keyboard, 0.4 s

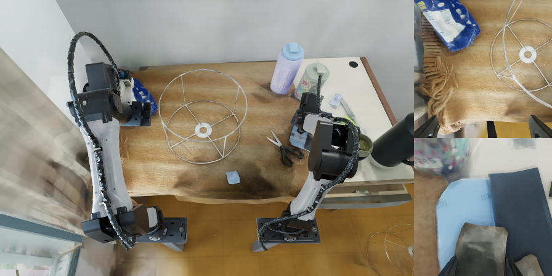R 404 883 553, 38 79 47, 82 -6 -57, 49. L -231 604 406, 2 87 49, 100 0 -3, 93. Camera 914, -2 88 48, 100 2 0

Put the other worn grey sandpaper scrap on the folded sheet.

R> d1 f6 i1 x1
